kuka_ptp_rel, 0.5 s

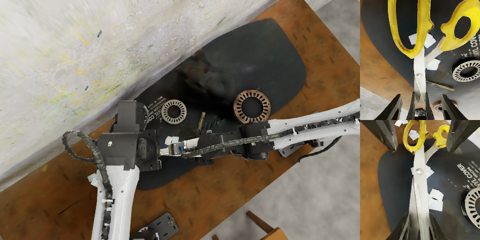R joints 67 90 47 -1 3 2, 172 65 83, 33 63 -70, 89 -45 0, 27. L joints -33 89 73 -73 12 -95, 212 135 129, -10 -19 -98, 89 -46 0, 54. Camera 153 88 764, 15 -10 -98, -54 -84 0

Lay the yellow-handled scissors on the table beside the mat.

R: PTP_REL {A1 -0.03, A2 0.09, A3 -0.04, A4 -0.12, A5 -0.15, A6 0.11}
R: GRIP(0.0)
L: GRIP(54.7)
